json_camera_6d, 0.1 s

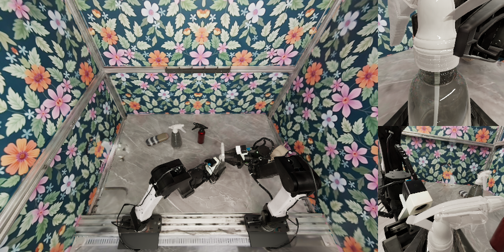R 181 159 803, -100 -5 2, 5 -83 55, 30. L 172 212 863, 80 -44 40, 59 62 -51, 65. Camera 903, 0 -64 -77
{"right": {"position": [0.181, 0.159, 0.803], "rotation": [0.005, -0.552, -0.834, 0.052, -0.833, 0.551], "gripper": 0.030}, "left": {"position": [0.172, 0.212, 0.863], "rotation": [0.020, -0.651, -0.759, 0.594, 0.618, -0.515], "gripper": 0.065}}

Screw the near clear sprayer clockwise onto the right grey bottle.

{"right": {"position": [0.180, 0.172, 0.812], "rotation": [-0.004, -0.636, -0.772, 0.060, -0.771, 0.634], "gripper": 0.020}, "left": {"position": [0.171, 0.208, 0.860], "rotation": [0.025, -0.642, -0.766, 0.767, 0.504, -0.397], "gripper": 0.055}}
